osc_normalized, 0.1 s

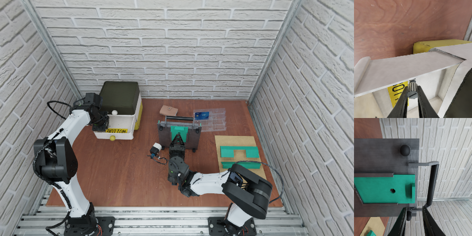R 313 -72 214, 100 -9 0, 0 1 100, 25. L 456 315 123, 39 -2 -92, 92 -1 39, 18. Camera -124 -56 905, 63 -1 -78, 0 -100 1

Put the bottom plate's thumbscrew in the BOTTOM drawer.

[0.067, 0.004, 0.003, 0.004, -0.002, 0.016, 0.49, -0.016, 0.001, 0.035, 0.001, -0.006, 0.000, 0.31]
